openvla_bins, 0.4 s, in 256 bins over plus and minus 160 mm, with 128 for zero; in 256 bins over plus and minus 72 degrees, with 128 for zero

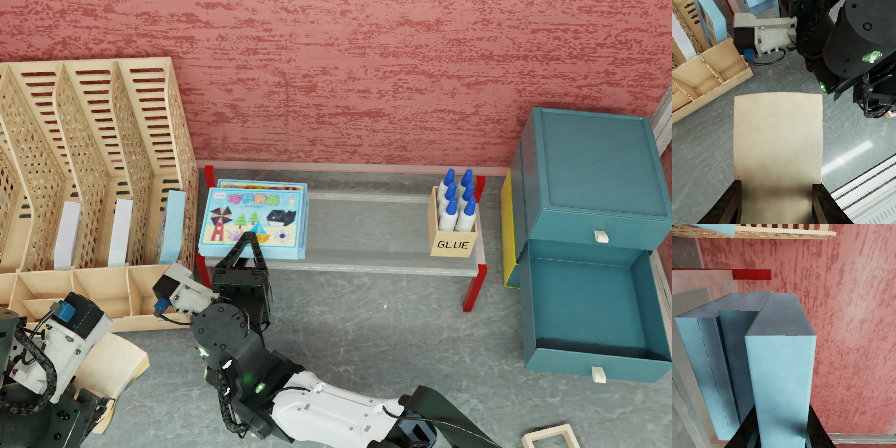R -116 32 872, 5 -81 58, 0 -59 -81, 25. L -256 177 655, 25 9 97, 88 40 -26, 47. Camera 925, 2 -58 -82

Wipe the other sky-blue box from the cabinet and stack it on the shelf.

128 128 128 128 128 127 169 128 127 127 129 128 127 16
